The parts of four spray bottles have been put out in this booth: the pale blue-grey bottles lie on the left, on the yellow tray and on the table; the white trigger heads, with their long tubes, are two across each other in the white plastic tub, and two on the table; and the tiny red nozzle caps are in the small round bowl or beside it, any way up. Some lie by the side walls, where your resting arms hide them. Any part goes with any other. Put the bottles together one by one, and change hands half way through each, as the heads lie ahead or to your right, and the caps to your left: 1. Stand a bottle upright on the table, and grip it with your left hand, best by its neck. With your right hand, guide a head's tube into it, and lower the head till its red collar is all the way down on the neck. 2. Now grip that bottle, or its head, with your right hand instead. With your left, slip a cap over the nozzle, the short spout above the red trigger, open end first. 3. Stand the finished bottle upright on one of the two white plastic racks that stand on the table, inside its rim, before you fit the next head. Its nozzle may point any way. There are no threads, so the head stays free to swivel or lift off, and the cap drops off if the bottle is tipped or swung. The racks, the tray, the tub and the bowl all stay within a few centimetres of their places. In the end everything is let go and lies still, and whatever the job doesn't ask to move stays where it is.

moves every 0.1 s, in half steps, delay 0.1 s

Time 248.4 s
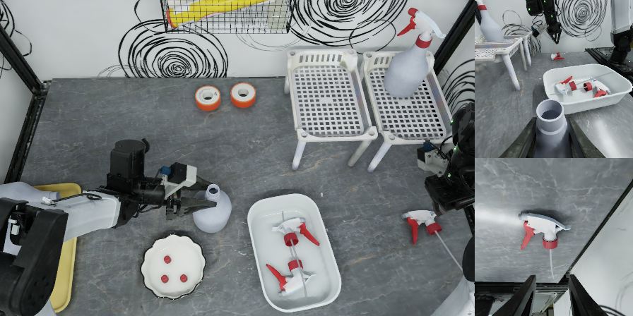C559 R612685329516596478596491528040 L489678334598518501500503400035

L498512502498496504500
L498512502496496504500
L498510502496496504500
L498510502496498504500
L498510502496498504500
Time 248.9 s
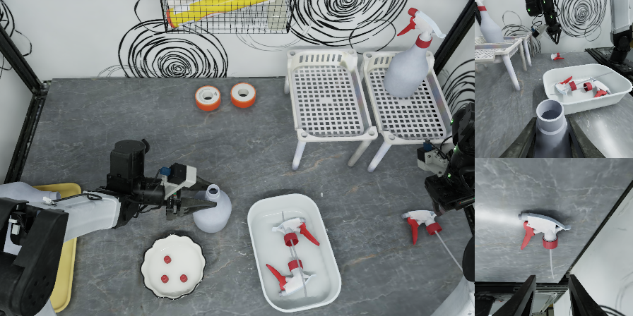C559 R612685329516596479596491528040 L489678334598517501500503400035

R502516502498500504500 L500508502
R504532504497500506500 L500508500
R506560503493500509500 L500508500
R508588497488500513500 L500508502
R506584497488500513500 L498508502
R505582493489500511500 L498508502
R505576494493500509500 L498508502
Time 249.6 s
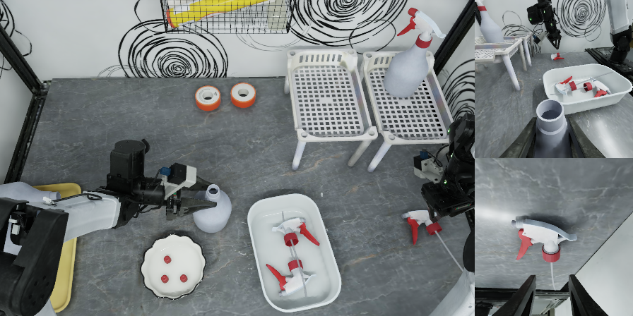C559 R613695328511596474596496527040 L489678334598517501500503400035

R505570491495500507500 L500508500
R503568488493500507500 L500508500
R501552490495498506500 L500508500
R500540496495498506500 L498508502
R500530498495498506500 L500508502
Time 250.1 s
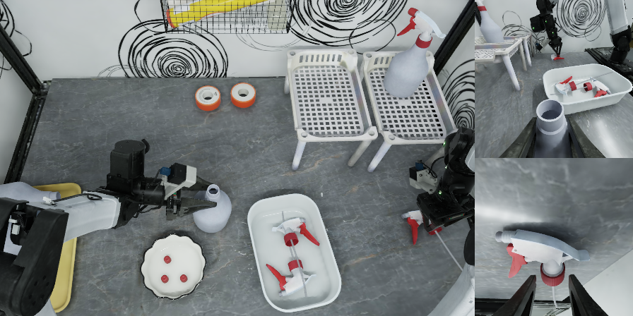C559 R614703326510596473596498527040 L489678334598517501500503400035

R500526498496500504500 L500508502
R498524496496500504500 L500508500
R499522494493500505500 L498508502
R499522494493500505494 L498508502
R499520494493500505494 L500508502
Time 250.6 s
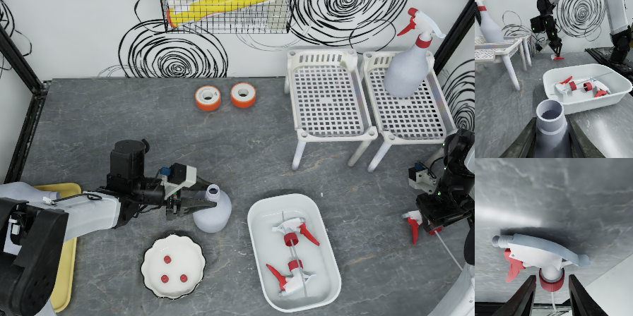C559 R614705326509596473596499527037 L489678334598517501500503400035

R498516496496500504488 L500508500
R498508498498500502488 L500508500
R500502500500500502488 L498508502
R500502500500500502488 L498508502
R500502500500500500494 L500508502
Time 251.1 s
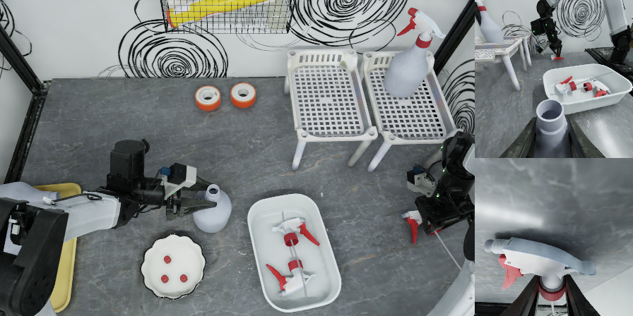C559 R614706325508596472596500528031 L489678334598517501500503400035

R500502500500500500494 L500508500
R496490496496500502494 L500508500
R495478489494500503504 L498508502
R495446489494500503500 L498508502
R495414493 L500508502
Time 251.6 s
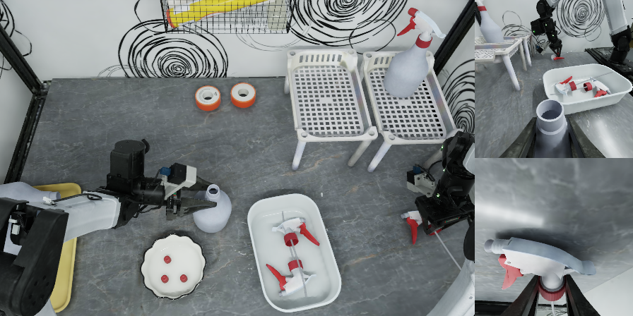C559 R614705325507595470596502527031 L489678334598517501500503400035

R498392500500500500500 L500508500
R500380502 L500508500
R496394498502500496500 L498508502
R495414493 L498508502
R494442485 L498508502
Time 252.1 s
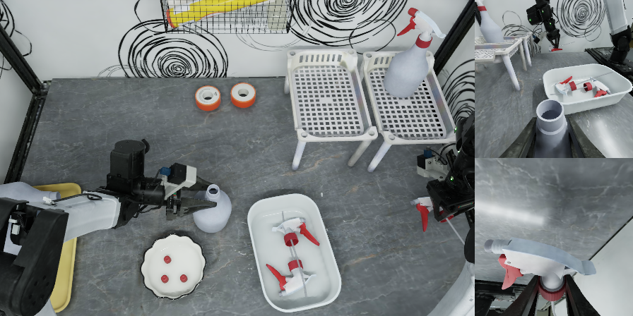C559 R615690328507595471596502527031 L489678334598517501500503400035

R494458485 L500508500
R495464489 L500508500
R497466494 L500508500
R498468496504500496500 L500508502
R498468498504500496500 L498508502
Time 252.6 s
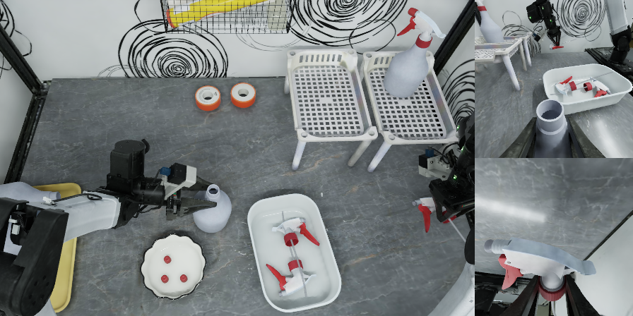C559 R614689326506595469596503527031 L489678334598517501500503400035

R500470500506500497500 L498508502
R500478500 L500508502
R502490498 L500508500
L500508500
R500506500 L498508502
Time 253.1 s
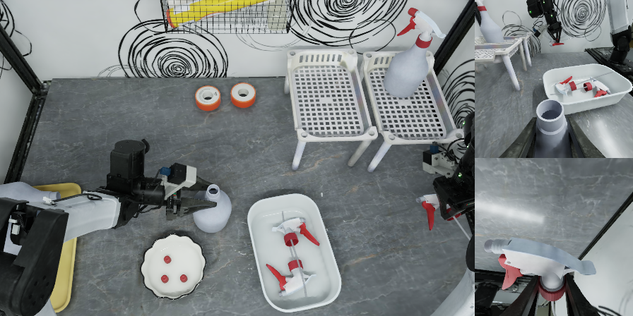C559 R614685326507596472596501527031 L489678334598517501500503400035

R500506500 L498508502
R500504500 L500508502
R502504500 L500508500
R500504500 L500508500
R500504500 L498508502
R500504500 L500508502
R500504500 L500508502
R500504500 L500508502
R500504500 L498508502
R500504500 L498508502
R500504500 L500508502
R500504500 L500508500
R500504500 L500508500
R500504500 L498508502
R488498503506500501500 L498508502
R475492503512500503500 L500508502
R444468496527498507500 L500508500
R416438497543496511500 L500508500
R382408491559490515500 L498508502
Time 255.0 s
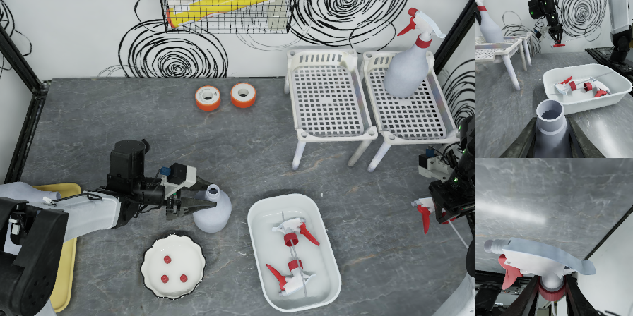C559 R608684323505597477596502529031 L489678334598517501500503400035

R364394491568488520500 L500508502
R356398488567486528500 L498508502
R356404490565484533500 L500508500
R356406494562482539500 L500508502
R352406493562478543500 L500508500
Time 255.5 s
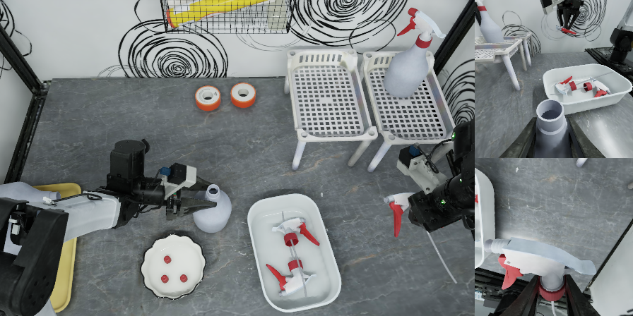C559 R582664317493598518592500540031 L489678334598517501500503400035

R349400501561474545500 L498508502
R348398507561472549500 L498508502
R340402522558468553500 L500508502
R333408533556464555500 L500508500
R328412547554460556500 L500508502
